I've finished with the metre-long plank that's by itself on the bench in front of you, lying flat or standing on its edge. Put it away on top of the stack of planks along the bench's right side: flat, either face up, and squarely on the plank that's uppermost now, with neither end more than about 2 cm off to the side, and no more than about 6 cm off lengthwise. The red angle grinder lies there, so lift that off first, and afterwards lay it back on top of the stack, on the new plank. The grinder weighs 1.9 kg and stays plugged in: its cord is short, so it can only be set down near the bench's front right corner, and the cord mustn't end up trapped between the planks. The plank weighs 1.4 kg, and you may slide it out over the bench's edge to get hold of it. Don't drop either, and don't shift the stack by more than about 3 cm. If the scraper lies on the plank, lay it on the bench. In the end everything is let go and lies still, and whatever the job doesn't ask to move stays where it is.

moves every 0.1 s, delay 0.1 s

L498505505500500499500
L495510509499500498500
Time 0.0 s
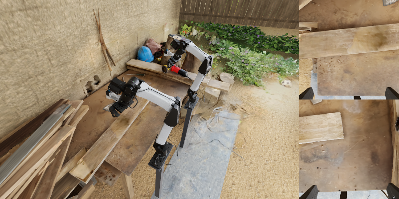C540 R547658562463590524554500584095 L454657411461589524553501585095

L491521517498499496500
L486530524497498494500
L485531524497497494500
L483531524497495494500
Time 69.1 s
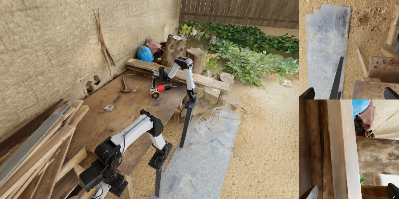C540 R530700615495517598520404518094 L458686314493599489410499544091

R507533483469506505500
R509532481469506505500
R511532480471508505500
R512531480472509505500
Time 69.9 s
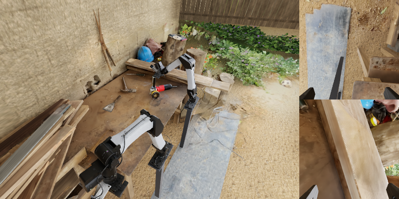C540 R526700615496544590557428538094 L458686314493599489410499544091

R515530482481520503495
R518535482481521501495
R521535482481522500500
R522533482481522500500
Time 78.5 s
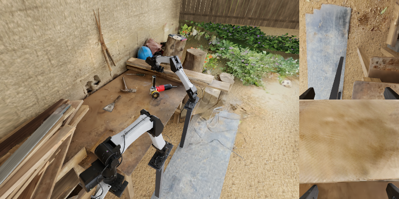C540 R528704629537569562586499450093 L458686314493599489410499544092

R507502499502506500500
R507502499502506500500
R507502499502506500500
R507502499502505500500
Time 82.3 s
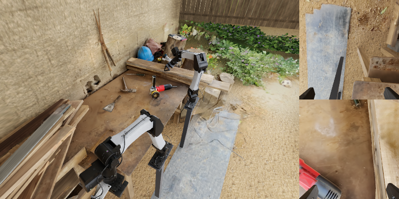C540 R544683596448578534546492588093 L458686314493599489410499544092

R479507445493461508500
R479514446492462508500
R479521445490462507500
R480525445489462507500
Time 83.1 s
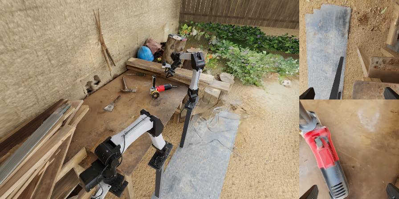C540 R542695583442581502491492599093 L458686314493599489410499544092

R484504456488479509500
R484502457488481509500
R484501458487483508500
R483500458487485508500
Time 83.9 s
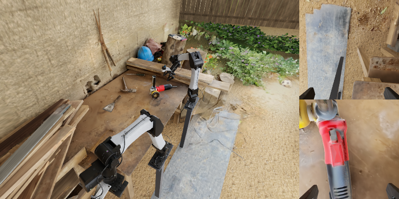C540 R542702579445582489468491594093 L458686314493599489410499544092

R484493464486493508500
R484491465486494508500
R485491466486495508500
R485490466486495508500
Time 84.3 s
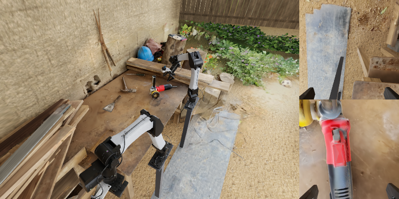C540 R541702578445582487465492593093 L458686314493599489410499544092

R486491470487496508500
R490491477490498508500
R492492485492499507500
R494491492495500506500
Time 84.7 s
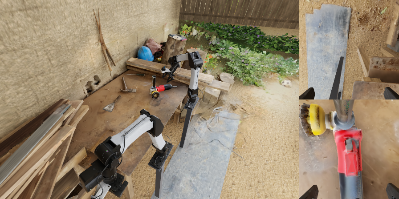C540 R539702571444579478461499592093 L458686314493599489410499544092

R494491496498500505500
R496493499500500503500
R497495501
R499496502
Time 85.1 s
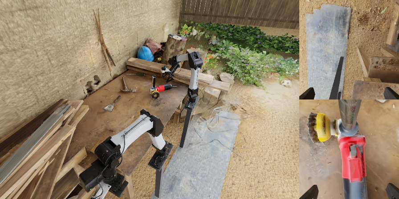C540 R538701569441576474461501592093 L458686314493599489410499544092

R499497502
R500497503
R500498503
R500499503
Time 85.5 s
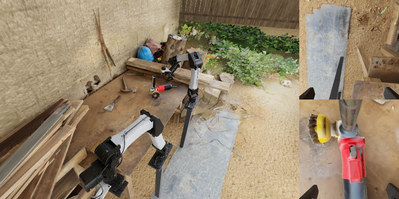C540 R538700569440576474461500592093 L458686314493599489410499544092

R500500503
R500500503
R500500502
R500500503
R500500502
R500500502
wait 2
R495510500
R490519498
R485532494
R484544490
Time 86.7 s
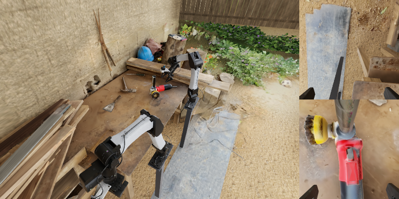C540 R535701570439576476461497592093 L458686314493599489410499544092

R485547491497500498500
R489537496497501499500
R490532498498501499495
R492529497499501499495
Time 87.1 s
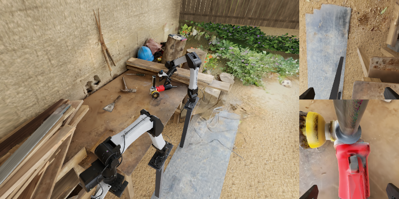C540 R531711567440576475460498592092 L458686314493599489410499544092

R492530494
R495530493497501498500
R497527494497501498500
R499523495497501498500
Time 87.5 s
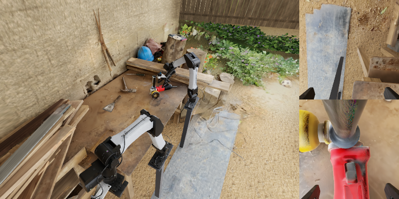C540 R527715567439575476460497592089 L458686314493599489410499544092

R499521494497501498500
R500522493497500497500
R500523492497500497500
R501524491496500497500
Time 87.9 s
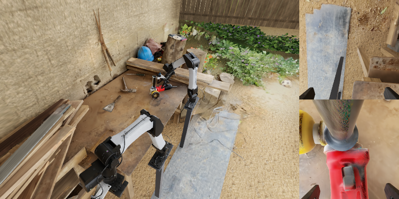C540 R526717567438575477461496592089 L458686314493599489410499544092

R502523491496500497500
R503521492496500497491
R503518493497500497491
R504517493497500497500
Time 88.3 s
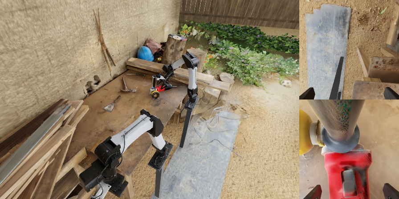C540 R525719567438575477461496592083 L458686314493599489410499544092

R505516492496500497500
R506516492496500496500
R506516492496500496500
R505514493496500497460
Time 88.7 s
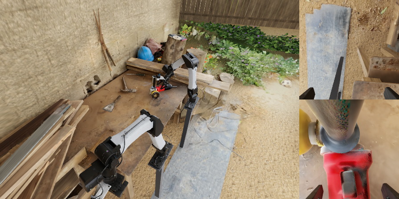C540 R525721566439575477461497592080 L458686314493599489410499544092

R503508495498500498460
R501503498499500499460
R501503497499500499460
R501503498499500499460
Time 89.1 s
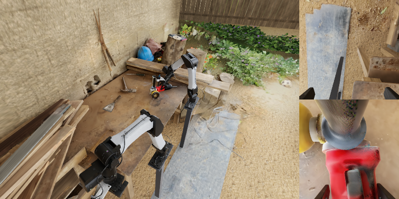C540 R526723566440576475461499592063 L458686314493599489410499544092

R501503498
R501503498
R501503498
R501503498
R501503498
R501503498
R501503498
R501503498
R501498498
R501493498
R501480498
R501468498
R500456499
R501445498
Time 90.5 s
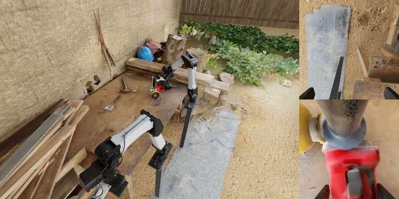C540 R525722566442578476461499592063 L458686314493599489410499544092

R501442497499500504490
R498439497498500507490
R493441497498500511490
R488442499498499514490
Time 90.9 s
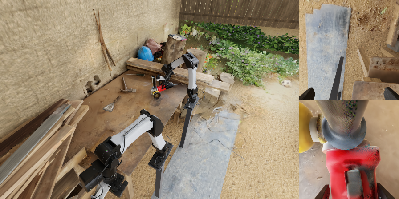C540 R529721565451584476461504592063 L458686314493599489410499544092

R485443499499499516490
R484444499499499517490
R483444499499500518490
R482444499499500518490
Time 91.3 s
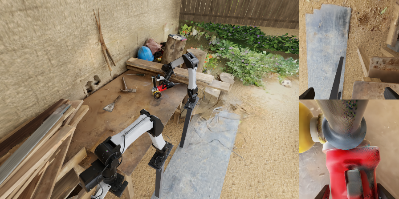C540 R530720565453585475461505592063 L458686314493599489410499544092

R480445499499499518490
R475447500500498520490
R469452502501497523490
R469460501501497522490
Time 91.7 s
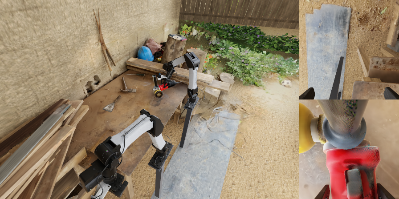C540 R534716565456586476464507593063 L458686314493599489410499544092

R473470497498496520490
R476479493496496518490
R478484492495496516490
R481486492495496514490
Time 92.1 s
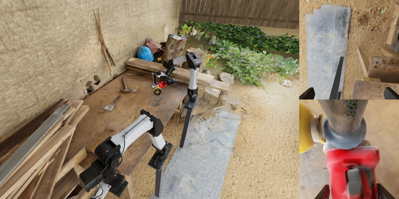C540 R531710567450584479464501593063 L458686314493599489410499544092

R483487492495496513490
R485489492495497511490
R487490492495497510490
R488490491495497510490
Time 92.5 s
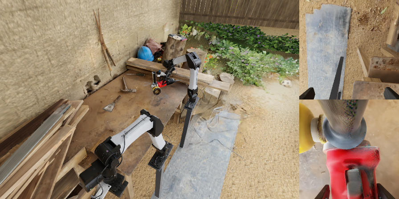C540 R529709567447583480464500593063 L458686314493599489410499544092

R489490490494497509490
R489491489494497509490
R490491489493497509490
R490491489493497508490
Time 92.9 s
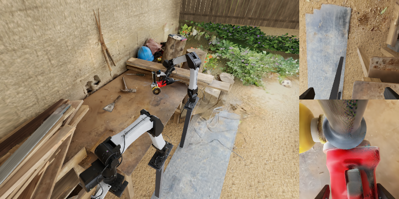C540 R529709568447582480463498593063 L458686314493599489410499544092

R491491489493497508490
R491491489493497508490
R496490492494499505490
R501489495495501501490
R502476497494501501490
R504464499494501501490
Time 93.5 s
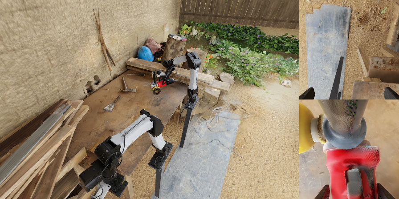C540 R529709567447582480463499593063 L458686314493599489410499544092

R505447502495501502490
R507437503496501503490
R510434504495502503490
R512435503495502503490
